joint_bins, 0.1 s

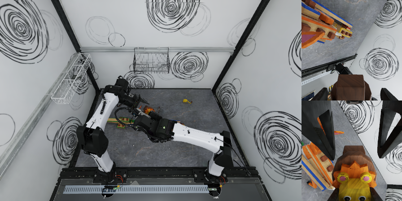R joints 69 103 99 -49 52 -9, 272 60 274, 87 8 -49, 45 -52 72, 35. L joints -13 99 101 -74 51 -49, 322 96 275, 1 -81 -59, 45 -52 73, 64. Camera -126 65 886, 64 -1 -77, 0 -100 1

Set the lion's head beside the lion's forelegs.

128 128 128 128 128 128 62 128 128 128 128 128 128 180
